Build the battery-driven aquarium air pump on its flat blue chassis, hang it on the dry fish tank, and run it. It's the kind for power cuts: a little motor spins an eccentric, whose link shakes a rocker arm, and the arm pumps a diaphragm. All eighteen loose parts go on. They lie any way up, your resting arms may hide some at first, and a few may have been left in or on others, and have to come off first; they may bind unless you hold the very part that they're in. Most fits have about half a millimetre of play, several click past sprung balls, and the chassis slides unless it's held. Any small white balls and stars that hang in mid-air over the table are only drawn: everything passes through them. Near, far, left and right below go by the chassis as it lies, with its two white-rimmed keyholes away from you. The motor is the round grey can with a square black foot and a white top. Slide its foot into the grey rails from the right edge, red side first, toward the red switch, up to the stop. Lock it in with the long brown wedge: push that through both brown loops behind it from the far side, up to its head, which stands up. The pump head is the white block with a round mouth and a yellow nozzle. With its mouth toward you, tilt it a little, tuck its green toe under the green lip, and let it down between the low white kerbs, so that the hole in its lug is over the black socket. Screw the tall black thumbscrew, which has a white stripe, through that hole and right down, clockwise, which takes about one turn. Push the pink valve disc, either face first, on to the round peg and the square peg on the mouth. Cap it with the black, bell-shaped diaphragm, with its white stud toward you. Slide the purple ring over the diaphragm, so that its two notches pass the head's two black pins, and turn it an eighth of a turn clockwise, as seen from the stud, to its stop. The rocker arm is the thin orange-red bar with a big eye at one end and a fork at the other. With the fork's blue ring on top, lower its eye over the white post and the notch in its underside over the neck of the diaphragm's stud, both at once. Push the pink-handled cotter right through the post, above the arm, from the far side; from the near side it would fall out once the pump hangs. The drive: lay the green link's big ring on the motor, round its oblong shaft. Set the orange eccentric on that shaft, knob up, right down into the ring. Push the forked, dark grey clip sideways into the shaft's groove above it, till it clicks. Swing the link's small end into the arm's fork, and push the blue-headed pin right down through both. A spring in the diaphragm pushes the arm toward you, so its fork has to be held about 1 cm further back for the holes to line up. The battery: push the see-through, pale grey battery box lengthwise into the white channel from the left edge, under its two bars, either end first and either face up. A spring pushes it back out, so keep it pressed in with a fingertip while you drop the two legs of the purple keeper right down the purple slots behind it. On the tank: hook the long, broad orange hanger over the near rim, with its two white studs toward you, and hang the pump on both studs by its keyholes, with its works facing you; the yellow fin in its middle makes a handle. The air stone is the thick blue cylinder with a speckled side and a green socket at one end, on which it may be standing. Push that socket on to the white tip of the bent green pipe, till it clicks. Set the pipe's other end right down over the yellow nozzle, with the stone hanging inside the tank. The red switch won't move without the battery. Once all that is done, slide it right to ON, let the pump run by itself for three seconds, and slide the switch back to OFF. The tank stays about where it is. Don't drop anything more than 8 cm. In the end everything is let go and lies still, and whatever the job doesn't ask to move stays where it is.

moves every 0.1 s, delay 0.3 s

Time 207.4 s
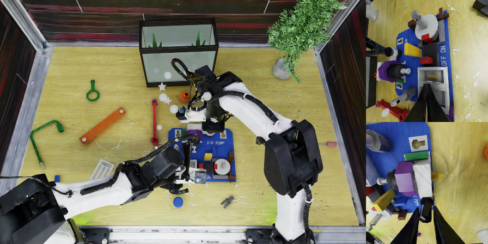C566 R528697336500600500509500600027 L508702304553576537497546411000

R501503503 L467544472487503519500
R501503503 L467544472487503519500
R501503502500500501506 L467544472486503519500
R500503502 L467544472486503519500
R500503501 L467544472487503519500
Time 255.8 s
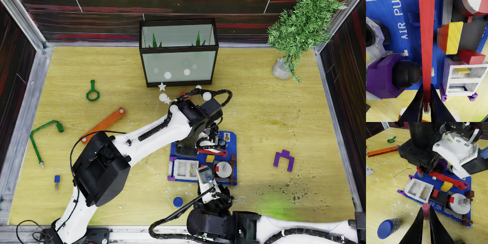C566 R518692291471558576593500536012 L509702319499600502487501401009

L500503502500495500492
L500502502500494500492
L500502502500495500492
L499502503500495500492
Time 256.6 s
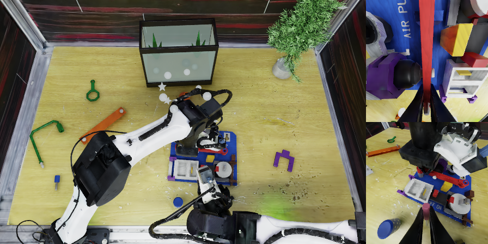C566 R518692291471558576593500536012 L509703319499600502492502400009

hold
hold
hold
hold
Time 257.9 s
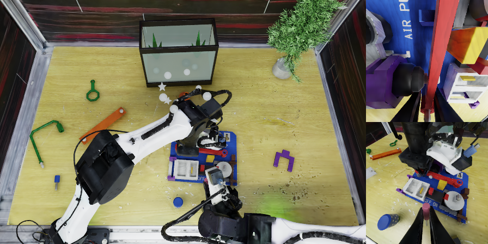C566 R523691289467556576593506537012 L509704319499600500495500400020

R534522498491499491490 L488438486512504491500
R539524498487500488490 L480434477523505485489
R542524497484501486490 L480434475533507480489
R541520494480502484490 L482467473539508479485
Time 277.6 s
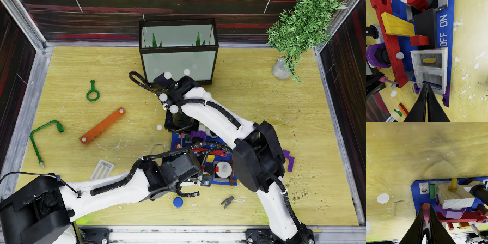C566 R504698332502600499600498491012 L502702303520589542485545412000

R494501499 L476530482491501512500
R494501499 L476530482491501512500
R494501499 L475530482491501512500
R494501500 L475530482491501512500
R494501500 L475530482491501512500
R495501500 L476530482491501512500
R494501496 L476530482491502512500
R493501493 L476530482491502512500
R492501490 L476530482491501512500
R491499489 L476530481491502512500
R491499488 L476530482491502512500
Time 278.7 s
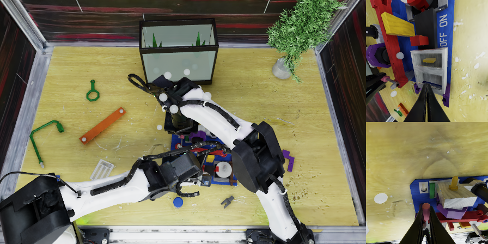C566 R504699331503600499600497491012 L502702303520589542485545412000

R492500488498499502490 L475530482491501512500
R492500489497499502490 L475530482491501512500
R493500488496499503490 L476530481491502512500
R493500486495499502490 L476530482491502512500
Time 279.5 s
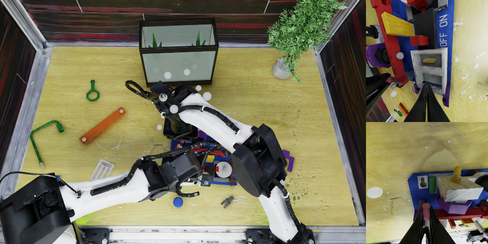C566 R504699327504600499599496491012 L502702303520589542485545412000

R493500486494498502490 L476530481491502512500
R493500486494498502490 L475530482491501512500
R493500486494498502490 L475530482491501512500
R493500486494498502490 L475530482491501512500
R493500486494498502490 L476530482491502512500
R494500489495499503490 L476530482491502512500
R494500493497499503490 L476530481491502512500
R494499495498499503490 L476530481491502512500
R493499498499499503490 L476530482491502512500
R493498500500499503490 L475530482491501512500
R493498502501499503490 L475530482491501512500
R492499498500499503490 L476530481491502512500
R492499494499498503490 L476530482491502512500
R492499491497498503490 L476530482491501512500
R493499488496498502490 L475530482491501512500
R493500484494498502490 L476530482491502512500
R493500482493498502490 L476530482491502512500
R493500482493498502490 L476530481491502512500
R494500479492498501490 L476530481491502512500
R494501476491497501490 L476530482491502512500
R493500476491497502490 L475530482491501512500
R493501474490497502490 L476530482491501512500
R493501471489497501490 L476530481491502512500
R493501471489497501490 L476530482491502512500
R494501471489497501490 L475530482491501512500
R493501471489497501490 L476530482491501512500
R493501471489497501490 L476530481491502512500
R493501471489497501490 L476530482491502512500
R493501471489497501490 L475530482491501512500
R493501471489497501490 L475530482491501512500
R493501471489497501490 L476530481491502512500
R496500481492498501490 L476530482491502512500
R499500491496499501490 L475530482491501512500
R500500496498500500490 L475530482491501512500
R501500501500500500490 L476530481491502512500
L476530482491502512500
L476530482491501512500
R502499506 L476530482491501512500
R502498512500499501490 L476530481491502512500
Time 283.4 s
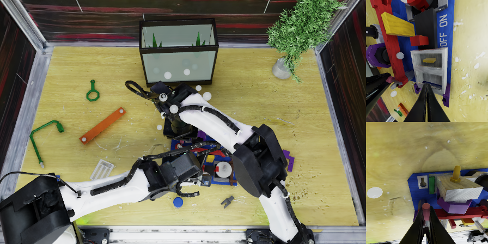C566 R504699327504600499599496490012 L502702303520589542485545412000

R502497519 L475530482491501512500
R503497525501498503490 L475530482491501512500
R503501524501498502490 L475530482491501512500
R501505524 L476530482491502512500
R502509523501498499490 L476530482491502512500
R510512517499498495490 L476530481491502512500
R514514513498498493490 L476530481491502512500
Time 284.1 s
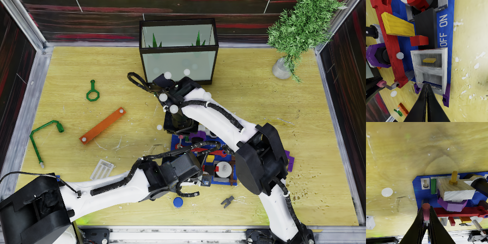C566 R502695331498600500599502489012 L501702303520589542485545412000

R514513512498498492490 L476530481491502512500
R515512511498498491490 L476530482491502512500
R518513507497498491490 L475530482491501512500
R521513505497499490490 L475530482491501512500
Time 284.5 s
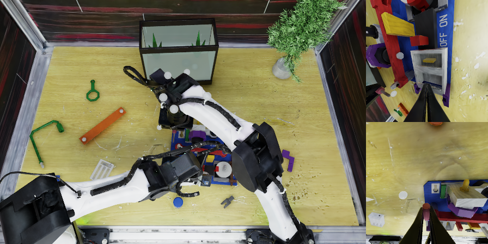C566 R498695335492600503599508490012 L501702303520589542485545412000

R521514501496498490490 L476530482491502512500
R520514499497498490490 L476530482491502512500
R520514498497498491490 L476530482491502512500
R521515498497499491490 L476530481491502512500
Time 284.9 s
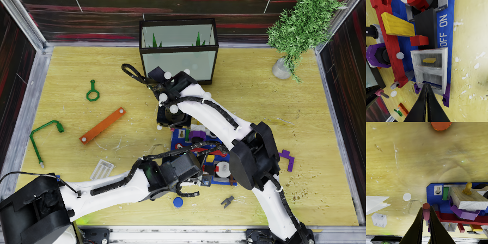C566 R496695336492600503599508491012 L501702303520589542485545412000

R520514499497499491490 L476530481491502512500
R519510501498499492490 L476530481491502512500
R518508502499499492490 L475530482491501512500
R518508502499499492490 L475530482491501512500
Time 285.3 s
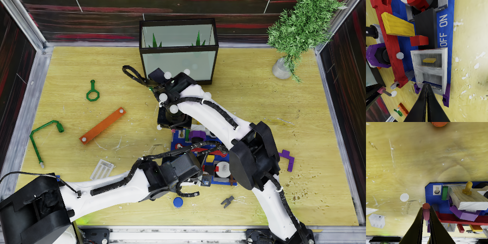C566 R497696335493600502599507491012 L501702303520589542485545412000

R518508502499499492490 L475530482491502512500
R518508501499499492490 L476530482491502512500
R516508501498499493490 L476530482491502512500
R511507500498499495490 L476530481491502512500
R508506501498499496490 L476530481491502512500
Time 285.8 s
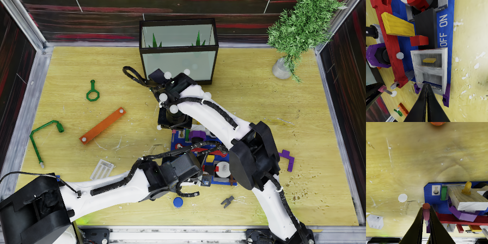C566 R498696335495600502599505491012 L501702303520589542485545412000

R504505501 L476530481491502512500
R501503502 L476530482491502512500
R498499502 L475530482491501512500
R496496503 L476530482491502512500
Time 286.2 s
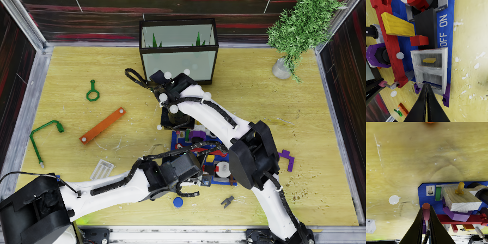C566 R501698334500600500600500493012 L501702303520589542485545412000

R497497502 L476530481491502512500
R497498502 L476530482491502512500
L476530482491502512500
L475530482491502512500
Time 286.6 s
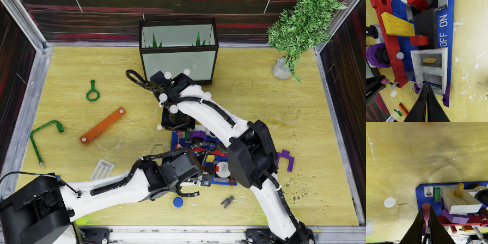C566 R502699334501600499600499493012 L501702303520589542485545412000

L476530481491502512500
L476530481491502512500
L476530481490502512500
R500500500 L476530482491502512500
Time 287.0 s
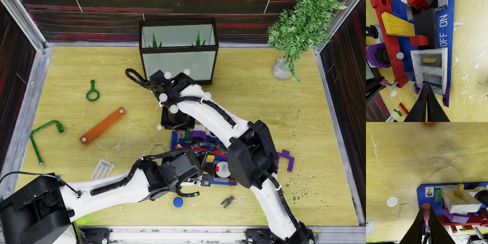C566 R501698335501600500600499493012 L501702303520589542485545412000

R500500500500501500490 L476530481491502512500
R501500500 L476530481491502512500
R502501500499501499490 L476530482491502512500
R502501500499501498490 L476530482491502512500
R503501499499501498490 L476530482491502512500
R504501498499502497490 L476530481491502512500
R505501498499502497490 L476530481491502512500
R505500499499502497490 L476530481491502512500
R504500499499501497490 L476530482491502512500
R504500499 L475530482491501512500
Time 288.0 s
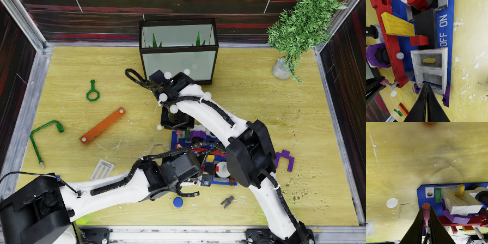C566 R501699335502600499600498493012 L501702303520589542485545412000

R504500499 L475530482491502512500
R504500499 L476530482491502512500
R502500499 L476530481491502512500
L476530481491502512500
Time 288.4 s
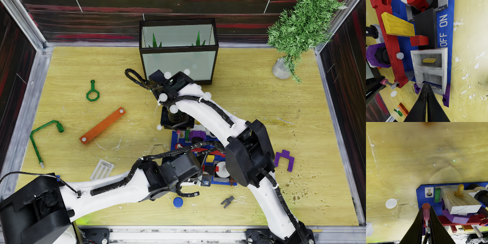C566 R501699335503600498600497493012 L501702303520589542485545412000

L476530481490502512500
L475530482491502512500
L476530481491502512500
R499500499 L476530481491502512500
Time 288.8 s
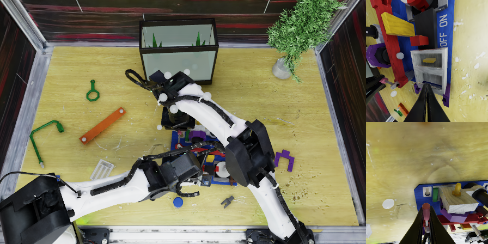C566 R502699335504600498600495492012 L501702303520589542485545412000

R499500498 L476530481491502512500
R499500496 L475530482491501512500
R500500495 L476530482491502512500
R501501494 L476530482491502512500
R501500493 L476530481491502512500
R500499492 L476530481490502512500
R500499490 L476530482491502512500
R500499490 L475530482491502512500
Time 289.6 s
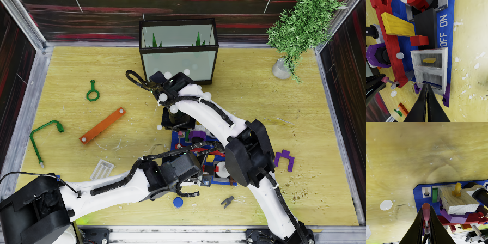C566 R503699334505600498599495491012 L501702303520589542485545412000

R500499490 L476530481491502512500
R500499490 L476530481490502512500
R499499490 L476530481491502512500
R499499491 L476530481491502512500
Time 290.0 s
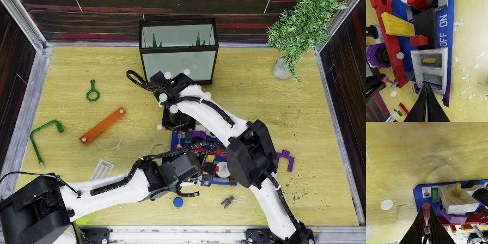C566 R503699334504600499599496490012 L501702303520589542485545412000

R499499493 L476530481491502512500
R500499495 L476530482491502512500
R500499496 L476530482491502512500
R500500496 L476530482491502512500
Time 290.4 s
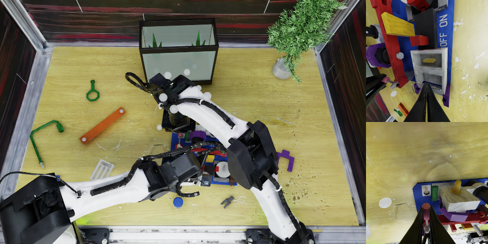C566 R503699333504600499599496491012 L501702303520589542485545412000

R500500496 L476530481490502512500
R500500496 L476530481490502512500
R500500496 L476530481491502512500
R500499496 L476530481491502512500
R500500495 L476530481490502512500
R501500493497500501490 L476530481490502512500
R501500491496500501490 L476530481491502512500
R500499493497500502490 L476530481491502512500
R502499499498500502490 L476530481490502512500
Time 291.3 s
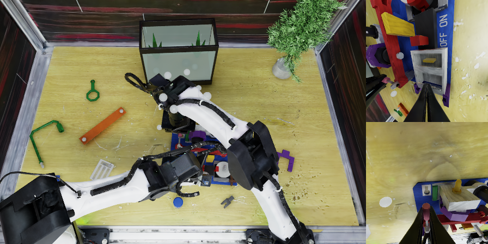C566 R503699332504600499600496491012 L501702303520589542485545412000

R502498502 L476530482491502512500
R502498501499500502490 L476530481491502512500
R501498499 L476530481491502512500
R501498496 L476530481491502512500
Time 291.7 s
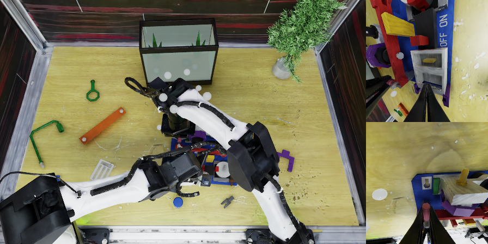C566 R502700328503600493600496492012 L501702303520589542485545412000

R501498494 L476530482490502512500
R501498495 L476530482491502512500
R501498493 L476530481491502512500
R501499490 L476530481491502512500
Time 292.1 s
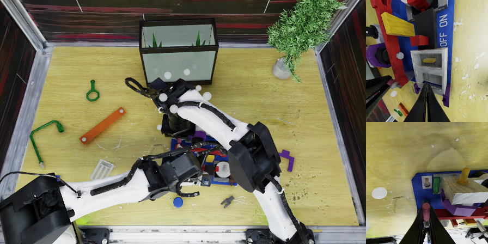C566 R502699327502600493600497492012 L501702303520589542485545412000

R501499490 L476530482491502512500
R501499487 L476530482491502512500
R501499484496499499490 L476530481491502512500
R501499484496499499490 L476530481490502512500
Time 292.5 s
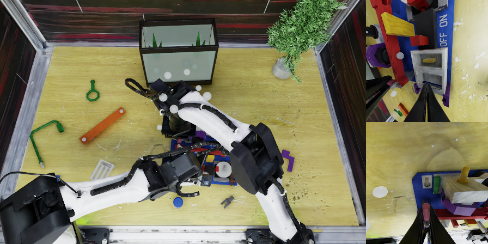C566 R502699327501600496600498492012 L501702303520589542485545412000

R501499484495499499490 L476530482491502512500
R501500484494499499490 L476530482491502512500
R501500484494499499490 L476530481491502512500
R501500484494499499490 L476530481491502512500
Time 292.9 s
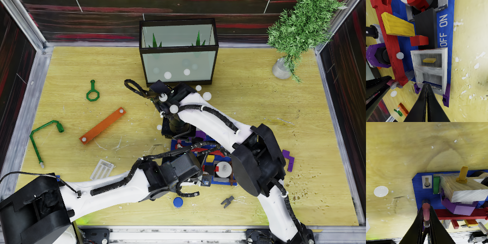C566 R502699327501600498600499491012 L501702303520589542485545412000

R501500484494499499490 L476530481490502512500
R501500484494499499490 L476530482491502512500
R501500484494499499490 L476530481491502512500
R501500491496500500490 L476530481491502512500
R501500497499500500490 L476530482491502512500
R501500499 L476530482491502512500
R501500501500501500490 L476530482491502512500
L476530481491502512500
L476530481491502512500
R501500501500500500514 L476530481491502512500
R501500501500500500512 L475530482490502512500
R501500501500500500509 L476530482491502512500
R498498508503501502500 L476530481491502512500
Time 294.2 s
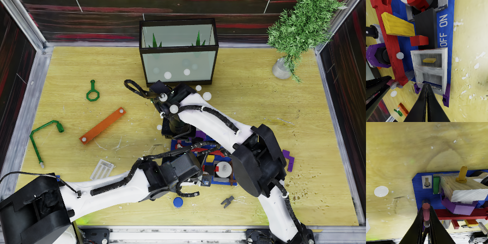C566 R502699327501600499600499491012 L501702303520589542485545412000

R497498511504501502500 L476530481491502512500
R497498511504501502500 L476530482491502512500
R498498511504501502500 L475530482490502512500
R498498510503501502500 L476530482491502512500
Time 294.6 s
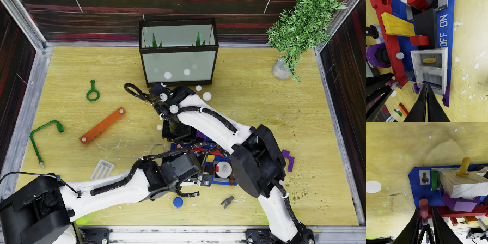C566 R503700324503600495600497492023 L501702303520589542485545412000

R500488505502500500500 L481525485492501510500
R503478502500500499500 L485519489494501507500
R501471502501499500500 L490513493496500505500
R500471502501497501500 L494506497498500502500
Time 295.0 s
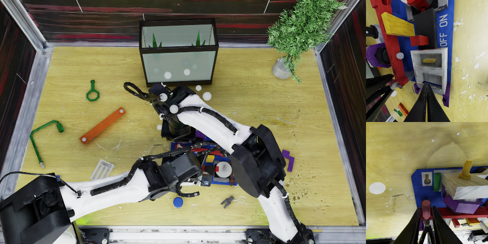C566 R502700325501600496600498492023 L502702303520589542485545412000

R493479505502485505500 L496504499499500502500
R486484509504473510500 L498501500499500501500
R481487516507462514500 L496493498
R477487523510455518500 L495484496498500503500
